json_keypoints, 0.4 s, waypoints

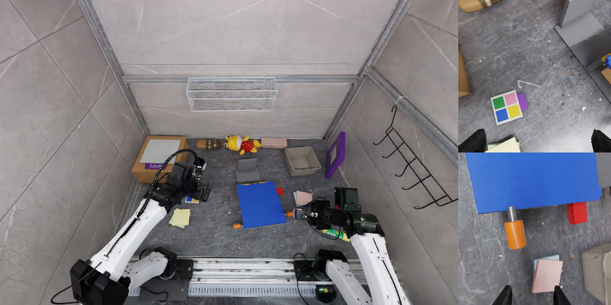R 185 -250 162, 48 39 -79, 86 -4 50, 36. L 275 183 212, 58 -26 -77, -41 -91 0, 93. Camera -122 54 892, 65 1 -76, 1 -100 0
{"right": {"points": [127.4, -296.6, 257.1, 160.7, -249.1, 148.4, 208.9, -251.2, 176.6]}, "left": {"points": [205.2, 214.0, 304.5, 252.0, 131.1, 211.9, 298.3, 234.6, 212.2]}}

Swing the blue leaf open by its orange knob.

{"right": {"points": [118.2, -283.8, 267.2, 142.8, -231.6, 158.3, 190.5, -225.0, 186.6]}, "left": {"points": [205.7, 214.2, 305.3, 251.9, 131.2, 212.6, 298.8, 234.4, 212.9]}}
